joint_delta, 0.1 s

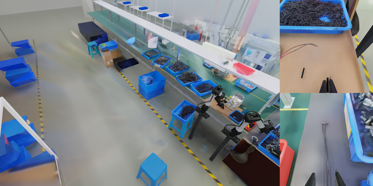R joints -40 93 45 5 -31 -24, 368 -416 95, 82 1 -57, 0 -100 -1, 25. L joints 4 117 63 -44 60 98, 323 108 29, -1 -86 -50, -100 -1 2, 2. Camera -1525 -410 1645, 40 62 -67, 84 -54 0

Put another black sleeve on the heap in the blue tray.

L508480518499519522498
